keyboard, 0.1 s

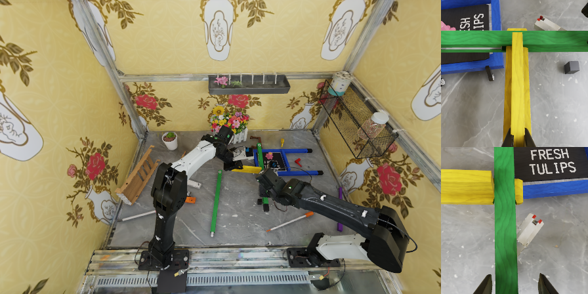R 199 748 403, -1 79 61, 100 6 -6, 41. L 85 727 497, 63 78 1, -5 5 -100, 10. Camera 889, -1 76 65, 100 1 0

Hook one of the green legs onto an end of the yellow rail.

R> r8 s5 L> x10
